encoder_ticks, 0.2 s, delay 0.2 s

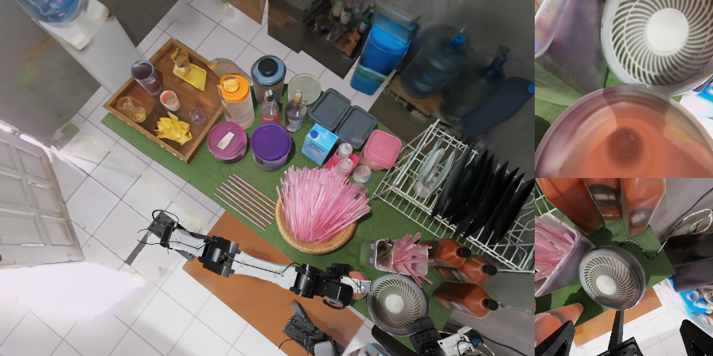R joints -41 80 103 -87 -7 -12, 225 -481 313, 40 -19 -90, -46 -89 -2, 95. L joints -72 137 121 -30 -10 -11, 229 -282 122, 39 -60 -70, -84 -55 0, 79. Camera 156 2 1264, 17 12 -98, 58 -81 0
1581,2957,3218,1054,1973,1910,95,1233,3604,3423,1708,1931,1926,79

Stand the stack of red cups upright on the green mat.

1581,2957,3218,1054,1973,1910,95,1234,3600,3422,1715,1924,1928,74
